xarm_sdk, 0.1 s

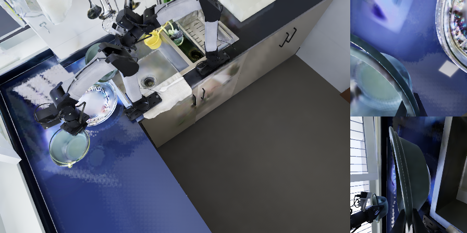R 210 209 213, 21 79 -58, 8 -61 -79, 10. L -6 529 152, -1 24 -97, 43 -87 -22, 7. Camera -511 305 1006, 34 -16 -93, -57 -82 -6
right.set_servo_cartesian([209.9, 209.5, 213.3, -126.4, -10.9, -7.0])
right.set_gripper_position(96)
left.set_servo_cartesian([-6.0, 528.8, 152.1, -167.3, -5.5, 25.2])
left.set_gripper_position(68)

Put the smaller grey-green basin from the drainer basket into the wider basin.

right.set_servo_cartesian([196.9, 295.6, 202.1, -115.2, -2.6, -3.9])
right.set_gripper_position(0)
left.set_servo_cartesian([-4.1, 528.9, 143.2, -168.6, -5.2, 24.1])
left.set_gripper_position(0)
